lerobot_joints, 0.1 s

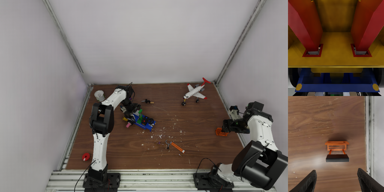R joints -34 80 62 -58 -8 -28, 248 -445 121, 26 -2 -97, -10 -99 -1, 74. L joints -16 129 108 -78 29 -72, 367 119 66, -27 -43 -86, 86 -52 -1, 72. Camera -110 37 879, 64 3 -77, 1 -100 -4
{"right_j1.pos": -34.4, "right_j2.pos": 79.5, "right_j3.pos": 61.9, "right_j4.pos": -57.8, "right_j5.pos": -7.6, "right_j6.pos": -27.5, "right_grip.pos": 81, "left_j1.pos": -16.4, "left_j2.pos": 129.3, "left_j3.pos": 108.1, "left_j4.pos": -77.9, "left_j5.pos": 29.2, "left_j6.pos": -72.1, "left_grip.pos": 78}

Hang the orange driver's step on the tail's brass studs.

{"right_j1.pos": -34.2, "right_j2.pos": 80.0, "right_j3.pos": 60.6, "right_j4.pos": -55.8, "right_j5.pos": -7.3, "right_j6.pos": -27.3, "right_grip.pos": 81, "left_j1.pos": -16.4, "left_j2.pos": 129.3, "left_j3.pos": 108.1, "left_j4.pos": -77.9, "left_j5.pos": 29.2, "left_j6.pos": -72.1, "left_grip.pos": 67}
